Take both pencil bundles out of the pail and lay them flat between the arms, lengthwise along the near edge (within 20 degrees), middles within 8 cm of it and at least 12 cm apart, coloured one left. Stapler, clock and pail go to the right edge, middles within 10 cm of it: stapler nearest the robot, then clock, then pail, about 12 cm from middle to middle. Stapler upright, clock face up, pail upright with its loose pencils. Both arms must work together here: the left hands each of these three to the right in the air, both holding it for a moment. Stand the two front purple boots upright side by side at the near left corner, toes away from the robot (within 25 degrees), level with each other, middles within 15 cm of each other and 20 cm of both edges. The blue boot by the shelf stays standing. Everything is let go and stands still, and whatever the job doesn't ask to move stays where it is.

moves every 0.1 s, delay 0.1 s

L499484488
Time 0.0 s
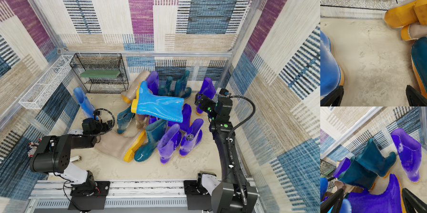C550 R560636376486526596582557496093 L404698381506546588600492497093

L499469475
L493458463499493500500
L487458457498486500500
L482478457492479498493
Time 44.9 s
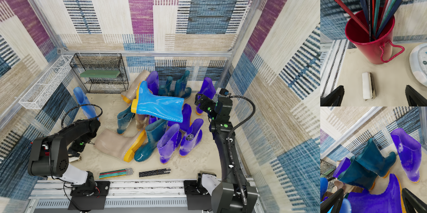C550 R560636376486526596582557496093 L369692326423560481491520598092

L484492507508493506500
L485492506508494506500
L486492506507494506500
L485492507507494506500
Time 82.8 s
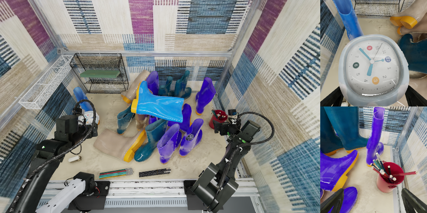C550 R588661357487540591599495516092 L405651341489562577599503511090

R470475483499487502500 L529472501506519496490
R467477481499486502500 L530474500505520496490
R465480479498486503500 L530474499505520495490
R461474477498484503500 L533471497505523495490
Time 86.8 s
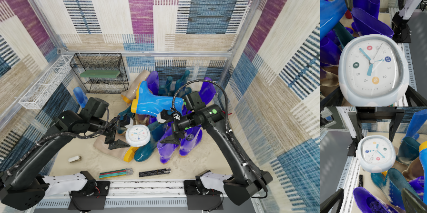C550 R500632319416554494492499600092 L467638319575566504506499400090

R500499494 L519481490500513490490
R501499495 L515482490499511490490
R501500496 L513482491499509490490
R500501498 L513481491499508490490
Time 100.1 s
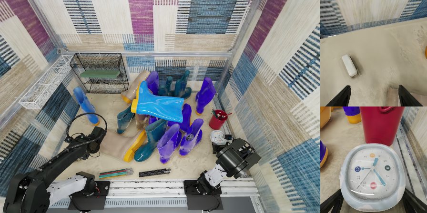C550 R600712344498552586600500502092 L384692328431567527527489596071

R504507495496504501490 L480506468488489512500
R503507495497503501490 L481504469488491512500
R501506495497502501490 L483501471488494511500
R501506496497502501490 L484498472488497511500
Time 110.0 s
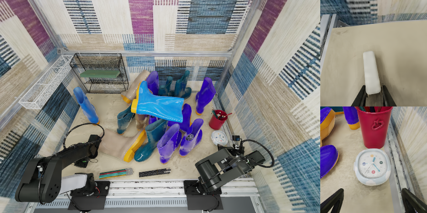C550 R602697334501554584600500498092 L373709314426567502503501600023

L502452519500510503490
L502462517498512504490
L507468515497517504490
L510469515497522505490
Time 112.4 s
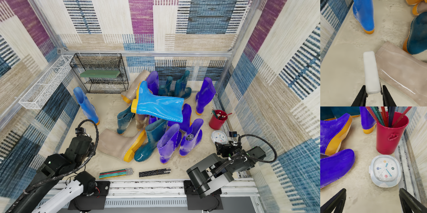C550 R593687334491556582599501510085 L404671325480567571597505523023

R467468500503487502494 L522473507507515495490
R464468498502487503494 L524473506507517495490
R461461498503485502500 L527470506507519495490
R468466498504488501500 L524471507507516495490
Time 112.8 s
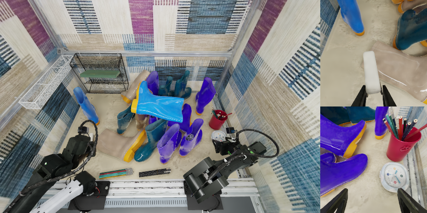C550 R585678335481556581598502521079 L409669325491568573600504509023

R467467497503488502495 L525471506507516495490
R464467496502487502495 L526472506507517495490
R462461496503486502500 L529470505507519495490
R468467496504488501500 L525473506506516495490
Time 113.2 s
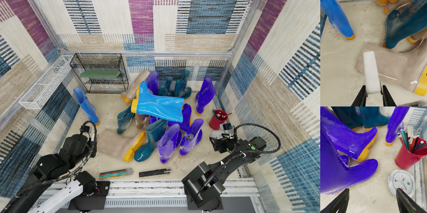C550 R577669334472556578595502532075 L414665325502568573600503494023

R467468494503488502495 L526472506506516495490
R465467493503487503495 L528472506506517495490
R461461492503486502500 L531470505506519495490
R468468493503488503500 L527472506507516495490
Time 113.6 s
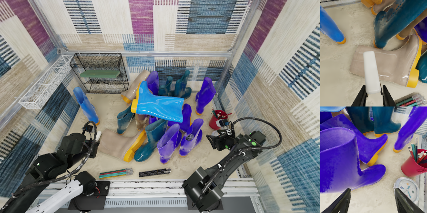C550 R569659334464555575590500543070 L419662324513568572598502480023

R466470492503488503495 L528471505507517495490
R464469491502487504495 L529471505507518495490
R459464490503484504500 L532468505507520494490
R467470491503488503500 L528470505507516494490
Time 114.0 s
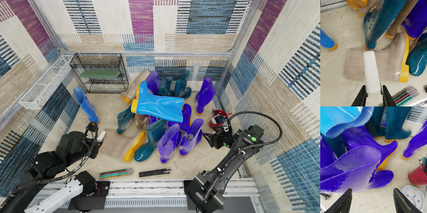C550 R561651332455555570584500554066 L424660323523569569594502466023

R465475490503486504494 L530469504507517494490
R460477490502484505494 L532467504507519494490
R459476490502483505500 L534466504507520493490
R457476490503482505495 L536465502507523493490
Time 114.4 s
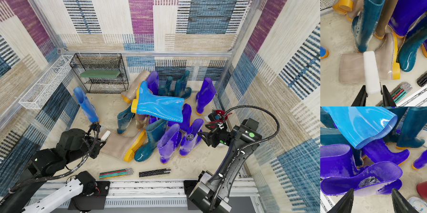C550 R550644331443554563574500567060 L430657322533569564588502453023

R456479489502482506495 L539465501507525493490
R463482491502485506500 L535466501507522493490
R464482491503485506495 L537465501507523493490
R462481492503484506495 L540465499507525493490
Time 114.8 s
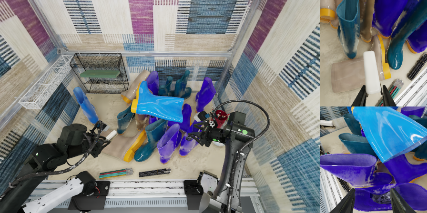C550 R537641328430552549559503581055 L437653321545570556578500437023

R467483493504486505500 L535466499507522493490
R467482493504485505500 L537466498507524492490
R466482493504485505500 L538466497507525492490
R470484493504486504500 L534467498507522492490
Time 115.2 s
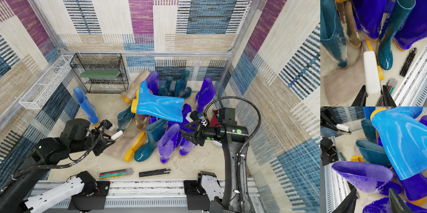C550 R526638325420549535542504590051 L445649320555570545564499423023

R469483494504486504500 L536467497506523492490
R467483495504485504500 L537467495506525492490
R469484495505486503500 L534467496506523492490
R468485496504487503500 L535468495506524492490
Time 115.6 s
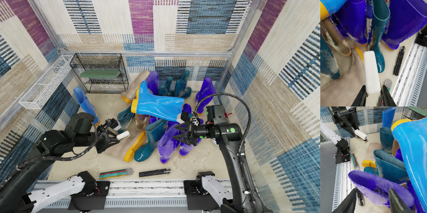C550 R515635321413545519523504597051 L452646319563570533548498412023

R466485496505486504500 L535468494506524492490
R467485495505487504500 L533469493506523491490
R468484496506488504500 L532469493506522491490
R470485497505490504500 L530473493505521491490
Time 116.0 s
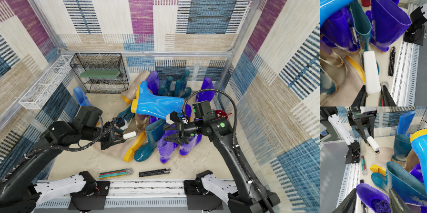C550 R504634318410544503506506600051 L460643318568570519531496405023

R472483496506490505500 L528471493506520491490
R476485497506491505500 L526472494506517491490
R483487500505494504500 L521475495505514491490
R490488501505497503500 L521477495505514491490
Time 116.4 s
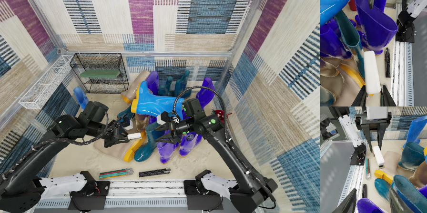C550 R495633317410542492494505600051 L465640317571570509517496402023

R495488501505499503500 L521477495504513491490
R497489501505500503500 L522477496504513492490
R498490501504500503500 L522476496504513492490
R498490501504500503500 L520477496504512491490
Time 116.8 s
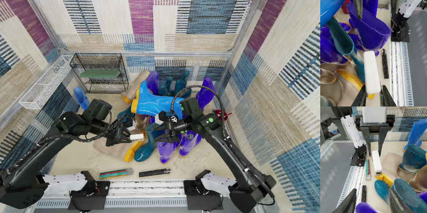C550 R494632317409541491492504600051 L468639316572570503508496400023

R498491500504500502500 L520478495504512491490
R499491500503500502500 L519478495504512491490
R499493500503500502500 L518478496504510492490
R500496500 L515480497504508492490
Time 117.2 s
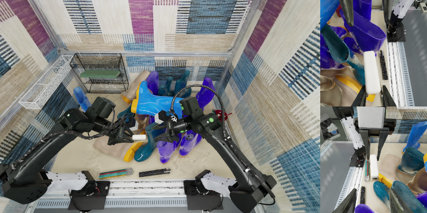C550 R493630317409540492492502600051 L471638316572569498501496400023

L512481497504506492490
L511482497503505492490
L511482498503505491490
L511481498503505491490
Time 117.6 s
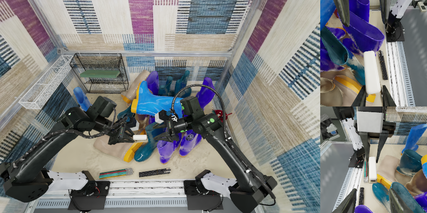C550 R493629317408539493492500600051 L472638315572569496499496400023

L511483499503504492490
R500502500 L509487501503503494490
R500502500 L506493502502501496490
L503498503
